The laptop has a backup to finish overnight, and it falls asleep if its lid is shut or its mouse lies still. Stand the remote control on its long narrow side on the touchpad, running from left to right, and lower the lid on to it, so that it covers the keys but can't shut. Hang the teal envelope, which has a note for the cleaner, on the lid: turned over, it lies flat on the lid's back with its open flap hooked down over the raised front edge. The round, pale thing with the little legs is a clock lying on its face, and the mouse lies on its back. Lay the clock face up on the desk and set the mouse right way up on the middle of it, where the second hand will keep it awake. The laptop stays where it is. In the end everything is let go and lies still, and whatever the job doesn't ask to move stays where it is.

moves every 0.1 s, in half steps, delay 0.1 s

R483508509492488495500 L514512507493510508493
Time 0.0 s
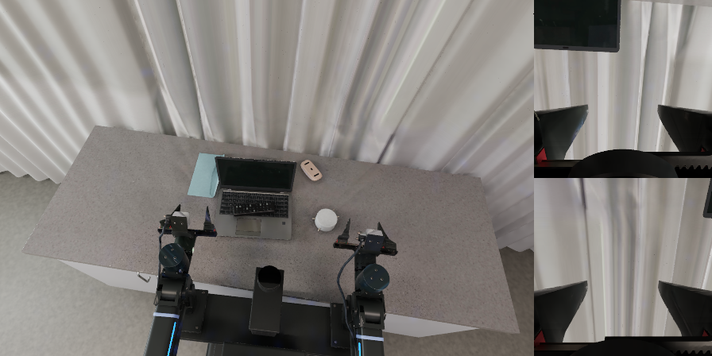C559 R571709338513506599401501513084 L443710351510506599401504509084

R467516520481476487500 L529522514483522517493
R456518525477466483500 L539526520481530521500
R454514525479464483500 L541514521485532523500
R453516523481464483500 L539514522487534523500
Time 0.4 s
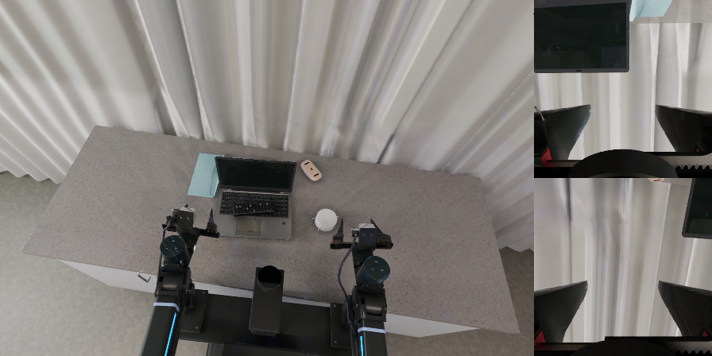C559 R565713341498521598401509496084 L448717354522523595403497523078

R455518523481464483500 L537516522487534523500
R457520523481464483500 L537520522487536521500
R459520523481462485500 L536522524487536521500
R459520523481462485500 L536526526487536521490
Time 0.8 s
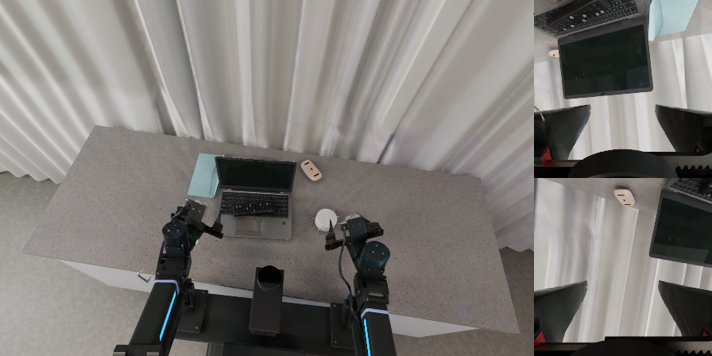C559 R558718344479536591405516472084 L455724358537539584411490544078

R459522523481462485500 L534528526487536521490
R461526523481462485500 L532532528487536519494
R461532523479462485500 L534534528487538519500
R461534523479460485500 L534540528487538519500
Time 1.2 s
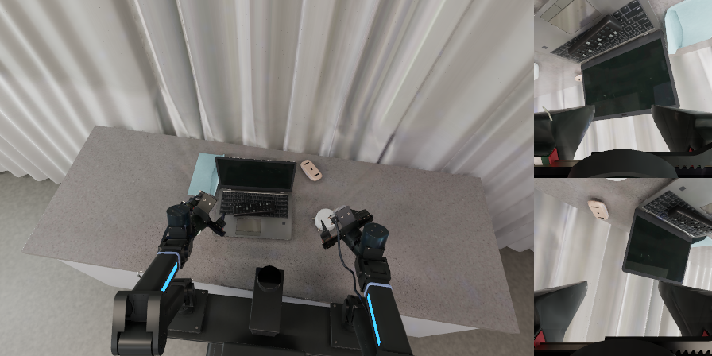C559 R553723348463551578416518449084 L459731363547554570423487562068

R463534522481460485500 L532542528487538519500
R463534522481460487500 L532548528485538519500
R463536524479460487500 L532550528485540519500
R463538524479460487500 L532552528485540517500
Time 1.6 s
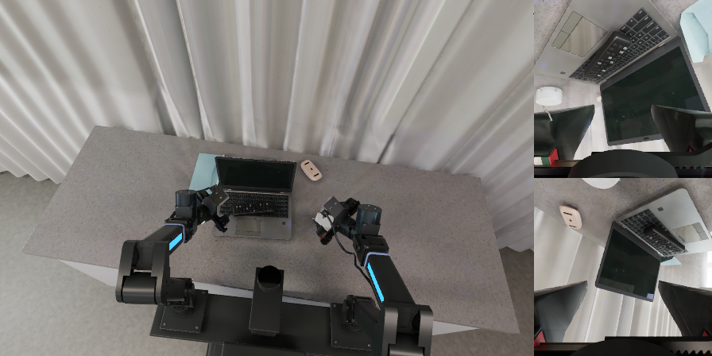C559 R548728352453562562430517430084 L464739368553565555438486577068

R463540522479460487500 L532554526483540517500
R463542520479460489500 L534556526483540517500
R463542520477460489500 L534558526483540515500
R465540516479462489500 L529556520483536515500
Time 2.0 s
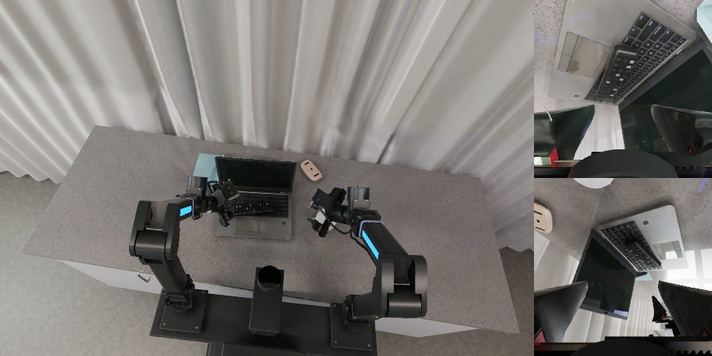C559 R543734358446574541451512414084 L469750375555576534459490590068

R469534510482468493500 L525548514485532513500
R474530504484474495500 L521542511489526511500
R484520499488484497500 L512526503492516507500
R486516497490486499500 L512522501492514505500
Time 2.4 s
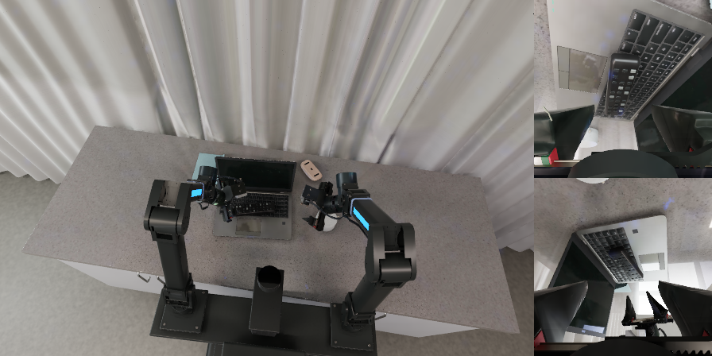C559 R539739362445580523468505406084 L473758379553583518475495597068

R488516501492486499500 L512522503492514505500
R488518501490488499500 L512524503492514505500
R488516499490490499500 L510520499494512504500
R490516497492490499500 L510518499494512502500
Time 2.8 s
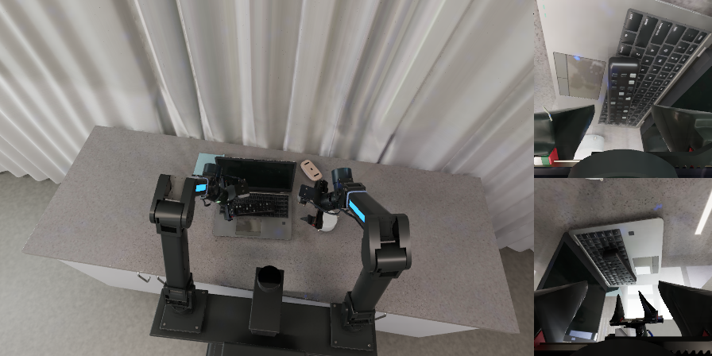C559 R537742363445582516476502403084 L475761380551585512483497598068

R490516497492490499500 L510518499494512502500
R492516499492490499500 L510518501494510502500
R492514499492492499500 L510516499494510502500
R496512494492496501500 L508512497496506500500
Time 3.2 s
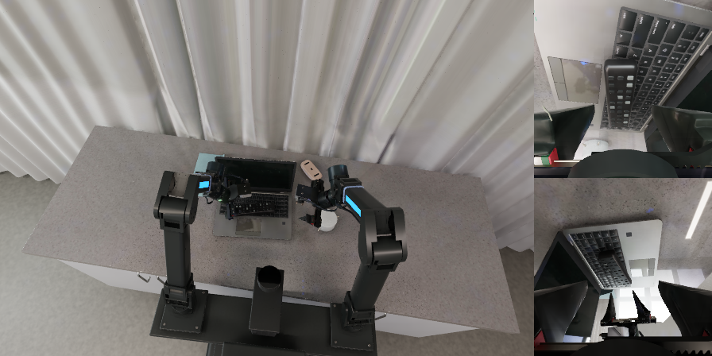C559 R536743364445583511481500402084 L476763381550586508487498599068

R498508494494498500500 L504508496
R498506494 L504506496
R498506496 L504506494
R498506494 L504506494
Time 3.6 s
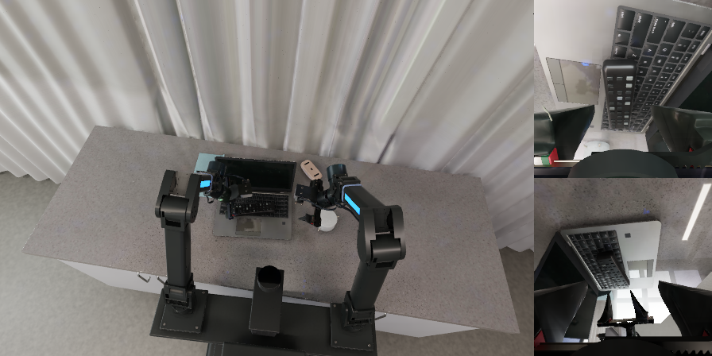C559 R535743364446583509482499402084 L476764381550586507488499599068

R498506494 L504506494
R498504496 L504504496
R498502496
hold
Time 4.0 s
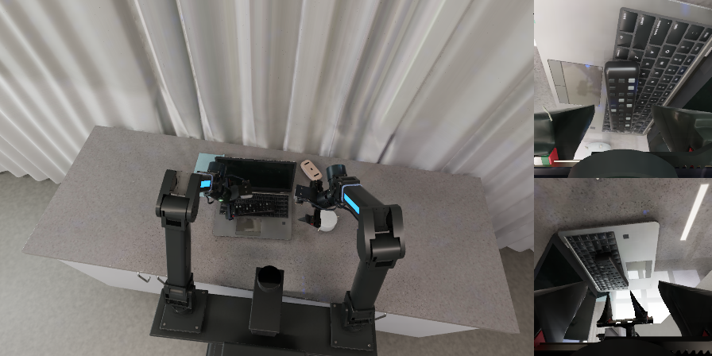C559 R535744363446584508482498402084 L476765381550586506489499599068

hold
hold
hold
hold
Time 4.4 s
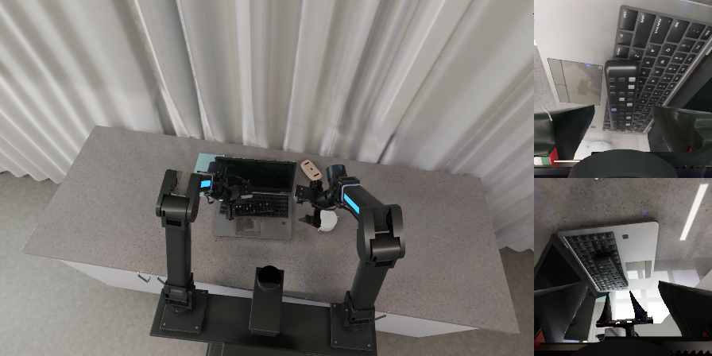C559 R535744363445583508482498402084 L477765381550586506489500599068

L512522501
L522544505
L528552506
L525544510
L517528511
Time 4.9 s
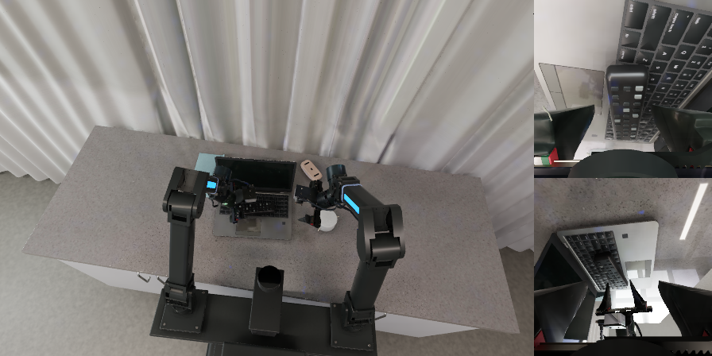C559 R535744363445583508482498402084 L481773380551586504491501600068

L511520509
L503510508502498502460
L498504506500498502460
L496500506500498502460
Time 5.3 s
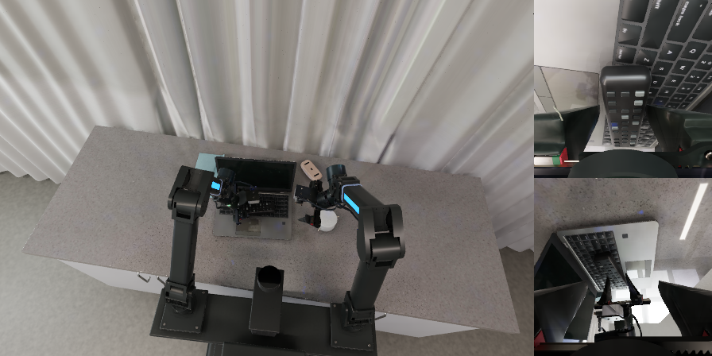C559 R535744363445583508482498402084 L483776381551586504491501600049

L496502502500498502460
L496502502500498502460
L496502502500498502460
R476504500486502507486 L496480502506500502490
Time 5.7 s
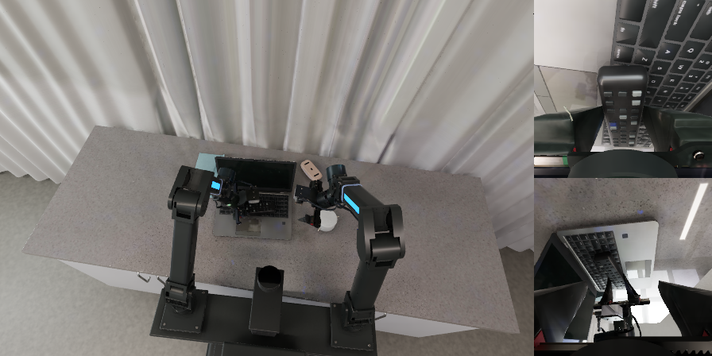C559 R535744363445583508482498402084 L483775381551586504491501600043

R450506497471502512486 L496456500512504499490
R440504502465506514492 L500448498522512497490
R444500506463508514500 L502456496530518494490
R457498513467510514484 L504466494536520494490
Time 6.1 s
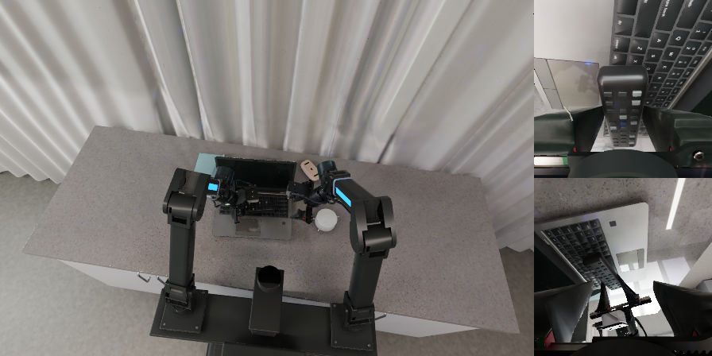C559 R525744364439579494481478404071 L482769380551585510495491599043

R461496515467510514484 L504464496540522491490
R461496511469510512491 L506460496542524491490
R460498507471508510500 L508460493542524493490
R462500496472506508500 L507460492544524495490
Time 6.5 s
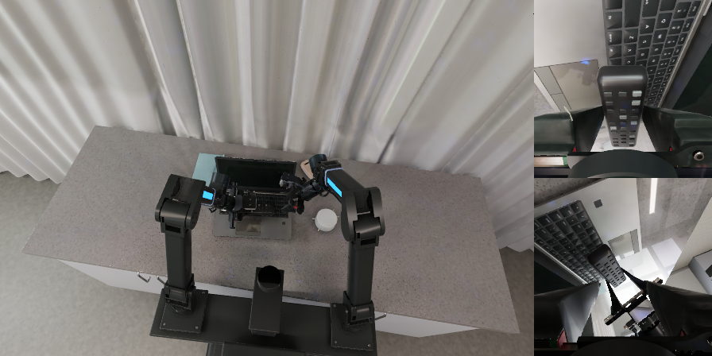C559 R519743367433573486478462410056 L482764378554581521506472596043

R463502492472504508500 L507458490544524495490
R465504488474502506500 L507456486544524495490
R465506484476500504500 L507456486544524495490
R469506482478500503500 L505456484544522497490
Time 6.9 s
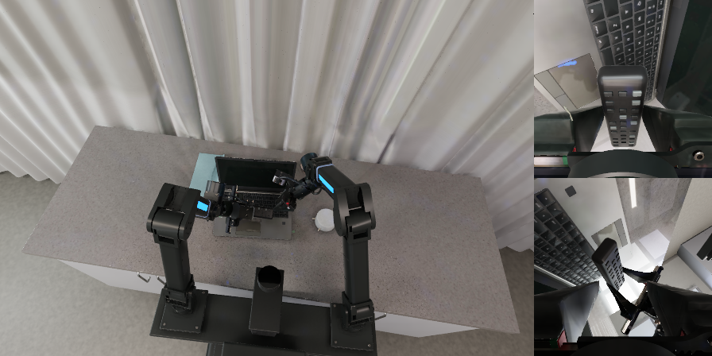C559 R511743366429567476478447418056 L482758374559574532517450585043

R471504482480500503500 L505456482544522497490
R475506484484500501500 L505454480546522499490
R477506485486498501500 L503454480546520499490
R473516486490498501500 L503466490532514498490
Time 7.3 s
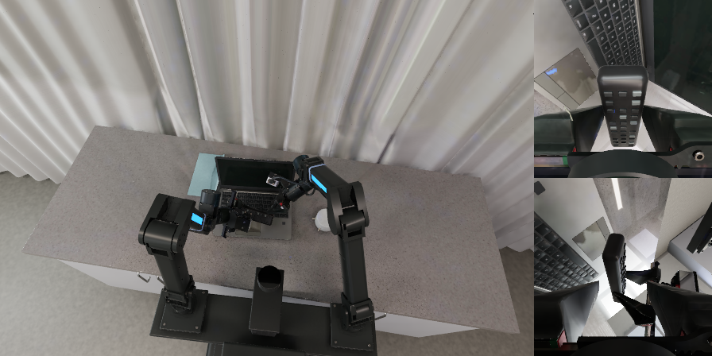C559 R506743363428562468479438424056 L482752369563565542527431567043

R471524486 L506478500516508497490
R471528488 L504486504508504497490
R476526494 L504490502
R482522497 L504490502
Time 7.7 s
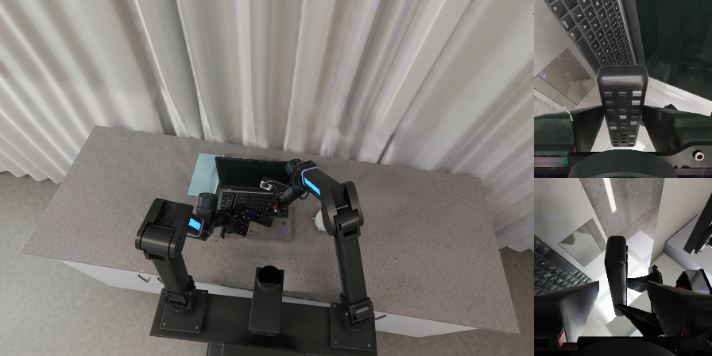C559 R501746360429561465480435427056 L482750368564562545530425559043

R486518497 L504492502
R488516497 L502494502
R488516497 L502496500
R488516497
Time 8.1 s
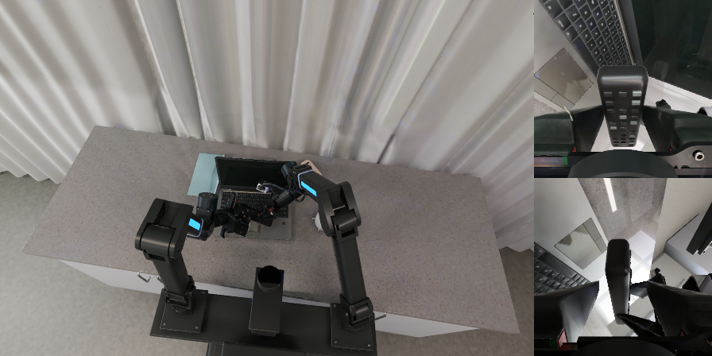C559 R498749359429561466480435427056 L482749368565560546530424558043

R490516497
R492512499
R498510500
R500508500
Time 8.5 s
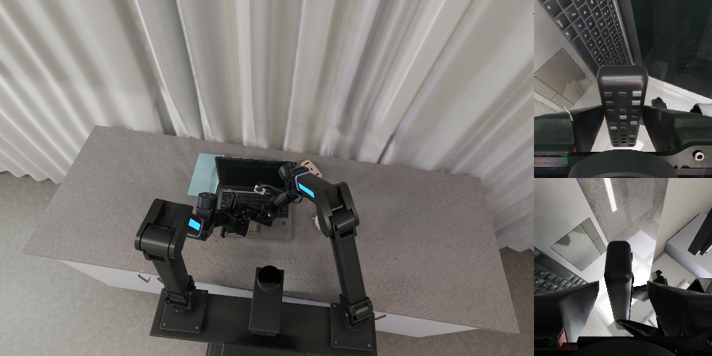C559 R496750358429561466480435427056 L482748368565560546530424557043

R500506502502500500460
R500506502502500500460
R500506502500500500460
R500504500500500500477
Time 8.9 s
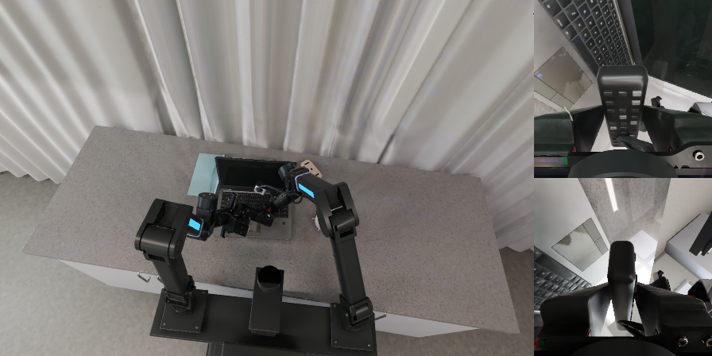C559 R496751358429561466479435427024 L482748368566560546530424557043

R500502500500500500478
R500502500500500500478
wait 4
L500500502500500500525
L500498502500500500525
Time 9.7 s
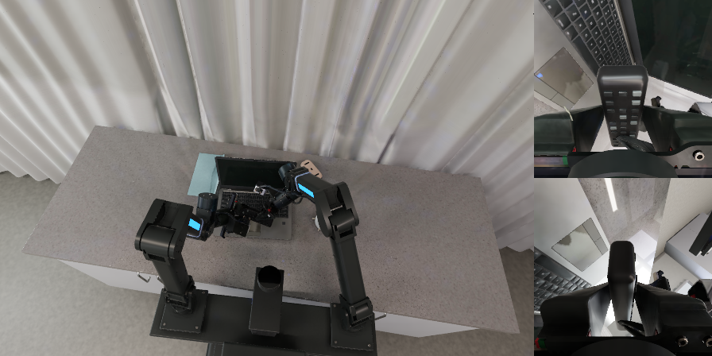C559 R496751358428561466480435427024 L482749368565560546530424558044

L500498502500500500522
R500496502 L498504498498498502505
R500496502 L496506498
R500496502 L496506498
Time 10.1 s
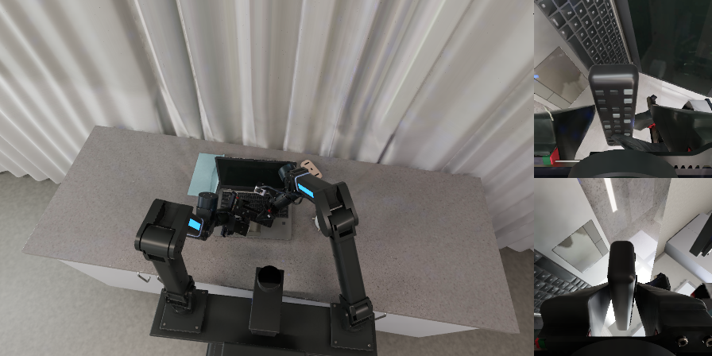C559 R496752358429561466479435427024 L483748368566559546530423557067

L496506498
L481492489
L469476478
L456464469
L453460461
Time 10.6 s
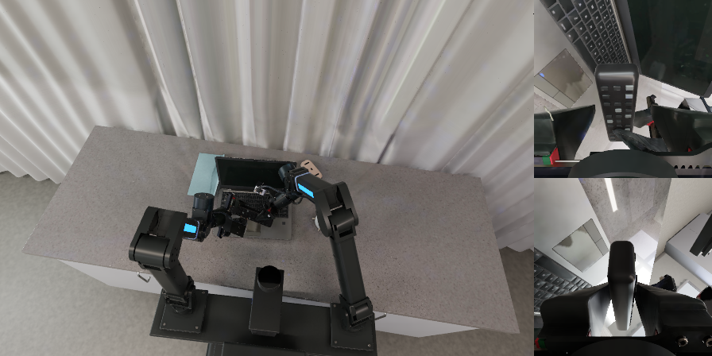C559 R496752358429561466479435427024 L478745366564560548529423557067

L468472468
R500514502514496495490 L474492500490492499493
R498530504529490490490 L470502530482476497493
R501544508539486487490 L461500549482464497495
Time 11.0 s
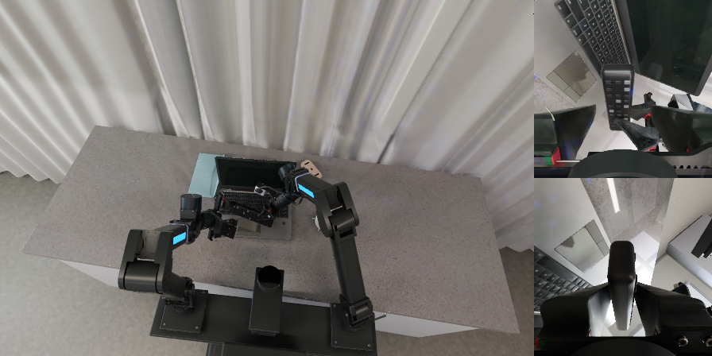C559 R497753358430564468479438424024 L472740364563561548527425561063

R505548510541484487490 L457500553482460497500
R511550509541486489490 L457500553482460495500
R513550509543484489490 L455500553482460495500
R503542510543484489490 L453500551482460495500
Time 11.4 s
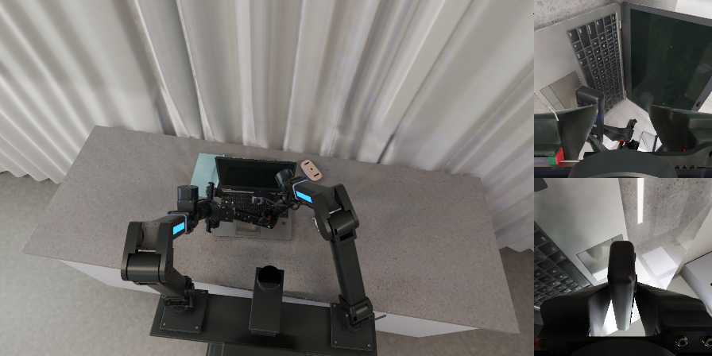C559 R498762359438576478482460410024 L464740373552566554509433573061

R497536512543482487490 L453498549482460495500
R483524511541484487490 L451498549482458495500
R475520512539484487490 L451498547482458493500
R471524512532488492490 L451496547484458493500
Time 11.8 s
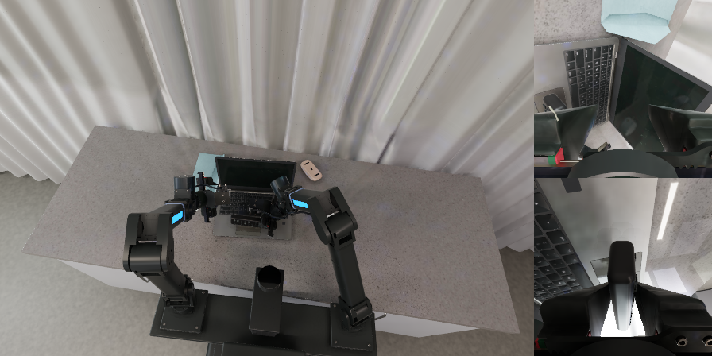C559 R498768360447584492490484402024 L455740383540571558488441580061

R475532510526490494490 L451496547484460495500
R488536507514496495490 L449496547484460495500
R496534502506498498490 L449496545484460495500
R500520504 L451498545484458495500
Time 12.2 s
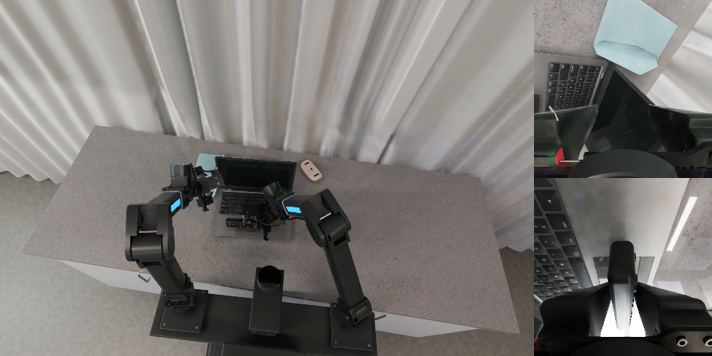C559 R494774361450587500495497400024 L445740392526577559463451579061

R500510504 L451498545484458495500
R500508502502500500532 L453502543484458495500
R500508502502500500532 L455502541484458495500
R500506500502500500527 L457506541484458495500
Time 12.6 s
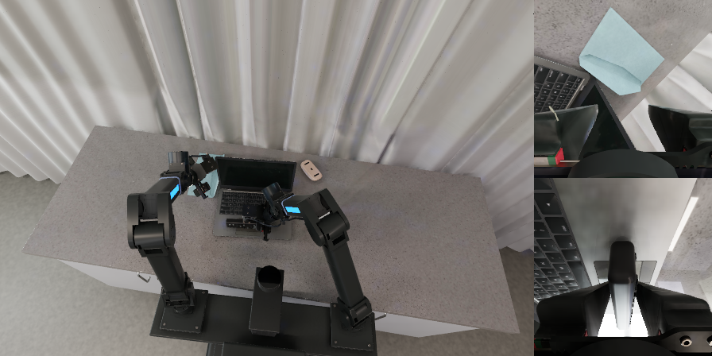C559 R494774362450586500495498400048 L436740401513582556443460572061

R502508498500500498508 L457508541484458495500
R514488497 L458514539484458497500
R526466496 L462516536484458497500
R538444498 L468520534484460497500
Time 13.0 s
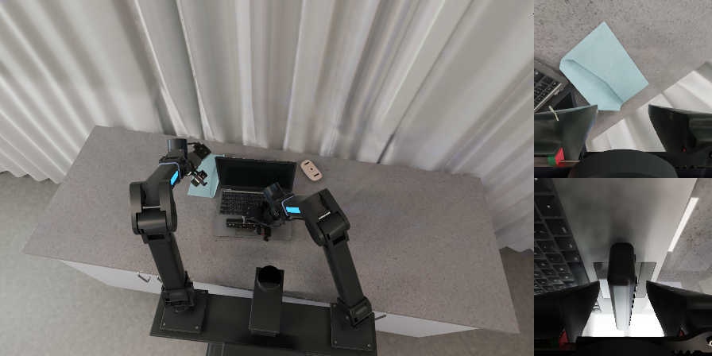C559 R496772361450587500495498400055 L429742408501587549425468558061

R540434497 L472524534484462499500
R530454494 L481520521490472501500
R514458493 L481524521490472501500
R503458492 L480530529488466501500
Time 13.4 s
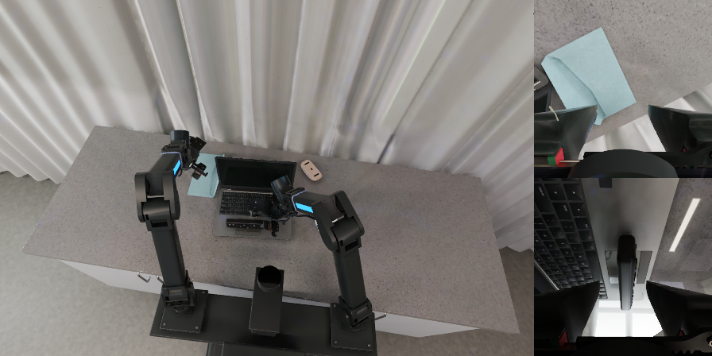C559 R501763362451587502495499400055 L425745413493591542415473545061

R500466494 L478538531488462501500
R498482498 L485540521488466501500
R500496496 L487532517492472503500
R498498496 L491526513494478502500
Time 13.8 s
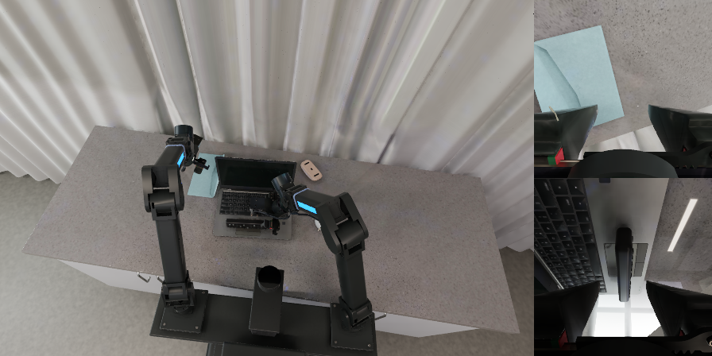C559 R501759361451587501495498400055 L422752418485593532407476527061

R498496498 L493522510496482504500
R498496498 L493518508496486504500
R498496498 L495516508496488502500
L495516508496488502500
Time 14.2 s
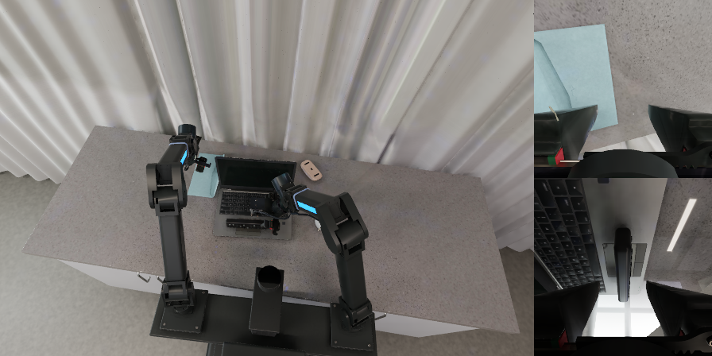C559 R501759361451587500495498400055 L421755419481594528405475519061

L494518506496488502500
L494518506496488504500
L496512504498494504500
L496504502
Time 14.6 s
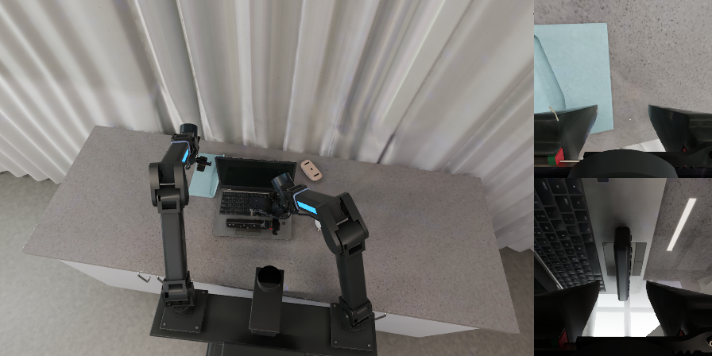C559 R501758361450587500495498400055 L420758420478594525404475513061

L496502502
L496502502
L496502502
L496502502
L498502504
hold
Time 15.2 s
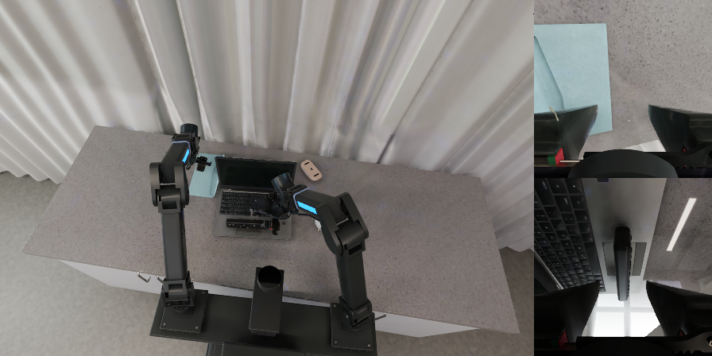C559 R501758361450587500495498400055 L420758420478594525404474513061

hold
hold
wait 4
R511482521512500493508
R525462541521500485508
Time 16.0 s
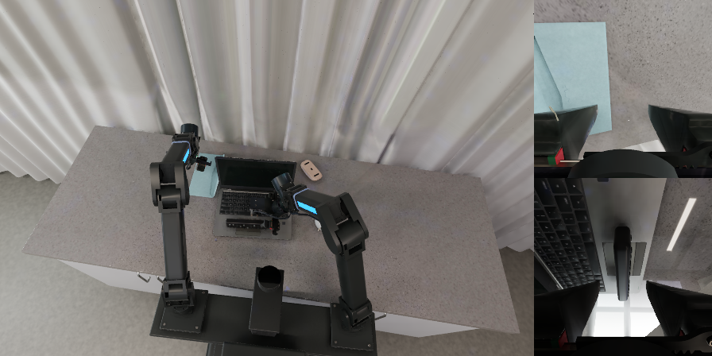C559 R501758361451587501496499400058 L420758420477594525404473513061

R527462544523500484505
R531462542523500480500
R535460540523498479500
R533458538521500481500
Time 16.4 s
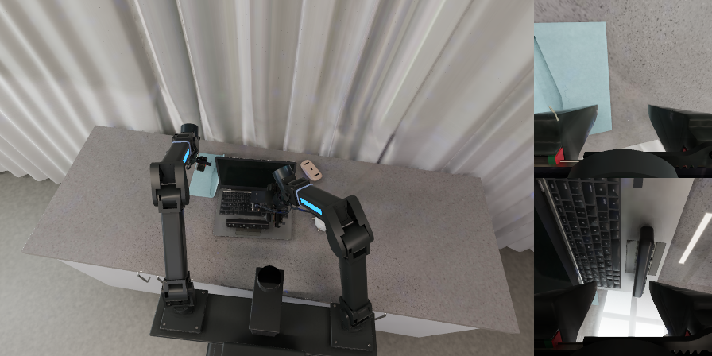C559 R505749370460590514497514401062 L420758420477594525404473513061

R533454538523500480510
R535452538523500479510
R531452538523500480506
R533452542523500480500
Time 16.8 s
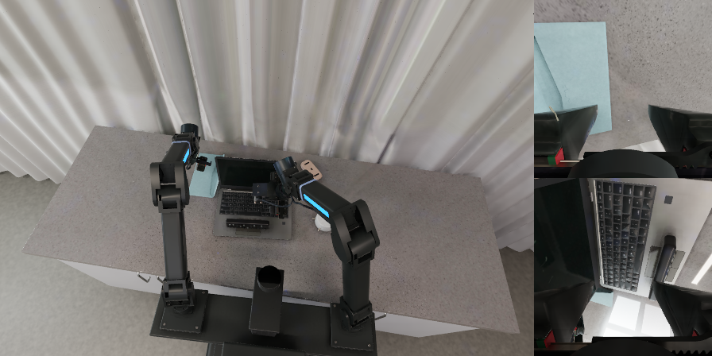C559 R509740376467591525500526404071 L420758420477594525404473513061

R537454546525500478500
R533458542521500481500
R533464548523500479500
R536468556525500476500
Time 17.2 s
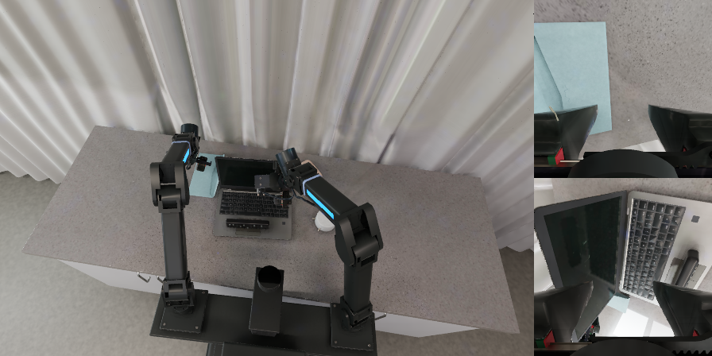C559 R514731383477590537504539408072 L420758420477594525404473513061

R531476550521500481500
R534482558521500479500
R534486568523500477500
R534490564521500479500
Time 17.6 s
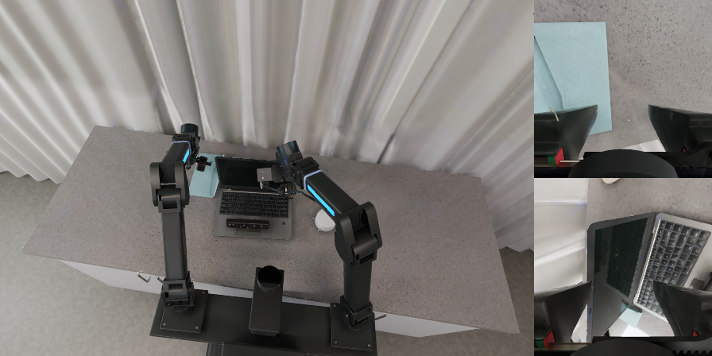C559 R519727393487586548510550414072 L420758420477594525404473513061

R520520555513500487500
R505548550506500494500
R499558546
R503542516
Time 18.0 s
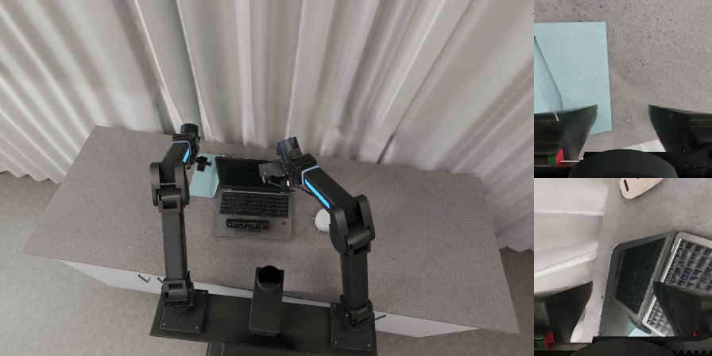C559 R521731402492584553515554417072 L420758420477594525404473513061

R507526490
R505514456
R500506438502498498500
R499506430496498498500
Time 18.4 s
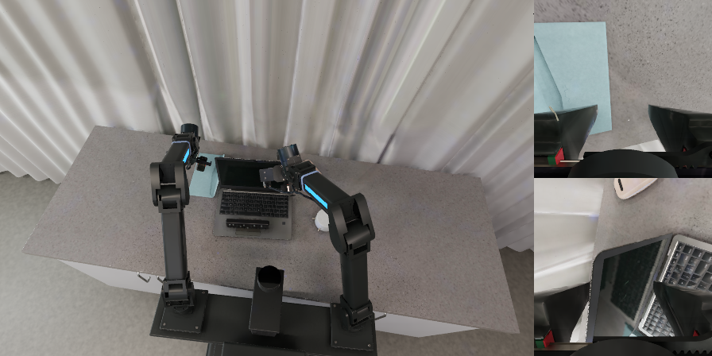C559 R522736399492583555515556418072 L420758420477594525404473513061

R499516424492496499500
R499522418490496499500
R497526422490496497500
R497534422490496497500
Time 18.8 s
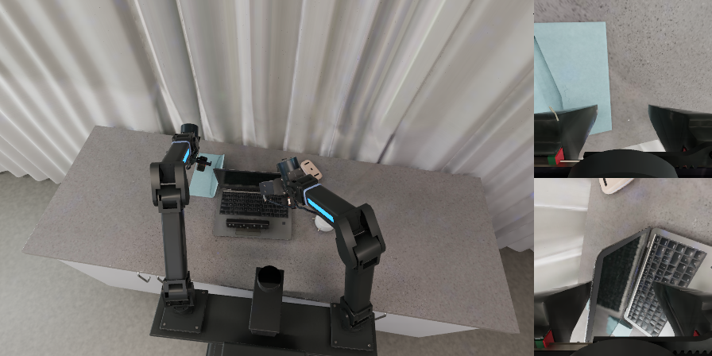C559 R521736385491584554517555418072 L420758420477594525404473513061

R497540420490496497500
R497542420488494497500
R497550422488494497500
R497558422488494499500
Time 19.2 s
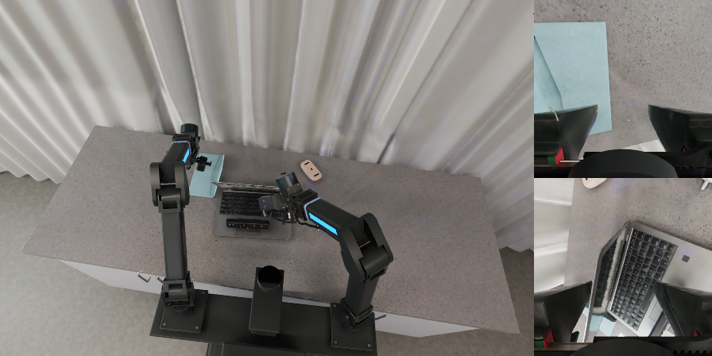C559 R521740373490585552520553418073 L420758420477594525404473513061

R497560426488494499500
R499566430486494497500 L528504504500500498489
R500570432486494497500 L557508508500500498489
R500568436488494497500 L571510509500500498493
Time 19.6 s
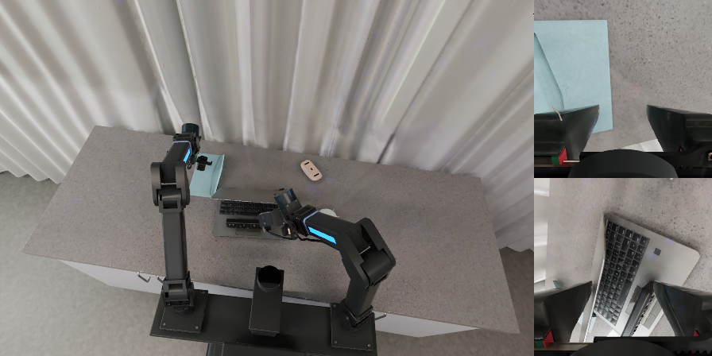C559 R520750362489587549523550417073 L424759422477594526404474513051

R500572442488494497500 L571510507
R499574448490494499500 L561508508
R499564458492496499500 L548508505
R500564464492496499500 L552508505498498500490
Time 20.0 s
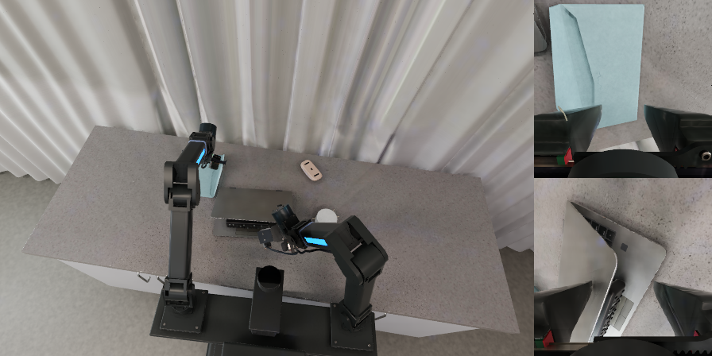C559 R520762353489589544528545415073 L437760424478594526404474514050

R498568466492496499500 L556510504498498500490
R498548476494496500500 L556510504498498500494
R499520486 L552510503
R500500500500500500500 L500500500500500500500
